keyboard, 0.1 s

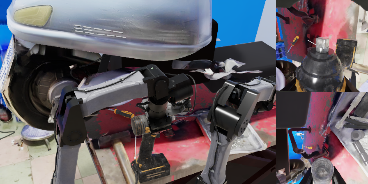R 345 704 937, -45 60 66, 46 79 -40, 32. L 57 648 777, 0 88 47, 29 45 -85, 66. Camera 884, 0 56 83, 100 0 0

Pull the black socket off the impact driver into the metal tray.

R> d21 f11 w4 k3 q2 l4 x32 L> d2 r18 w3 i1 l1 x41
